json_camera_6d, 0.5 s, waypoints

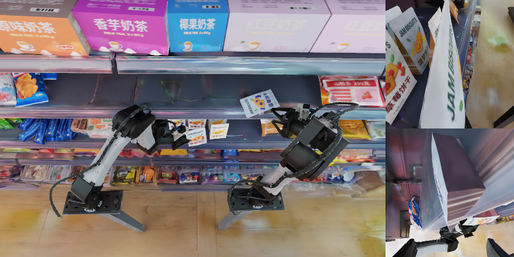R 330 -49 896, -61 -46 64, 29 62 73, 70. L -20 51 1136, 91 1 42, 20 87 -45, 24. Camera 1111, 2 -49 -87
{"right": {"position": [0.330, -0.049, 0.896], "rotation": [0.733, -0.633, 0.248, 0.292, 0.622, 0.727], "gripper": 0.070}, "left": {"position": [-0.020, 0.051, 1.136], "rotation": [0.370, -0.491, -0.789, 0.201, 0.871, -0.448], "gripper": 0.024}}

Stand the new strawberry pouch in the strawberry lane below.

{"right": {"position": [0.329, -0.053, 0.892], "rotation": [0.729, -0.640, 0.244, 0.280, 0.604, 0.746], "gripper": 0.070}, "left": {"position": [-0.020, 0.051, 1.136], "rotation": [0.368, -0.489, -0.791, 0.201, 0.872, -0.446], "gripper": 0.014}}
